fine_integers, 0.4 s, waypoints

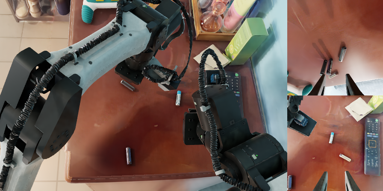R 212 -182 134, 58 -1 -81, 0 -100 1, 29. L 356 -37 74, 15 10 -98, -87 48 -8, 34. Camera 10 -6 732, 39 -8 -92, -4 -100 7
21170,-18216,13386,29796,31,9543,2867,35630,-3666,7412,-15130,25473,179,3354

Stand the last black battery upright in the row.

21170,-18216,13385,29793,35,9537,2966,34532,-3007,5194,-12839,26087,1880,3358
